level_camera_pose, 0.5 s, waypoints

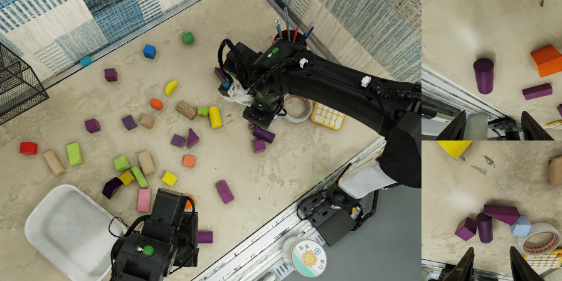R 132 665 246, 9 100 -3, 49 -2 87, 42. L -39 672 -46, 33 94 4, 0 -4 100, 61. Camera 762, 0 96 26, 100 0 0
R533666311509600497549498587042 L490668238533594504500496600061

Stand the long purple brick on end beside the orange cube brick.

R535669308519598490545500589041 L491669236534594500499500600048
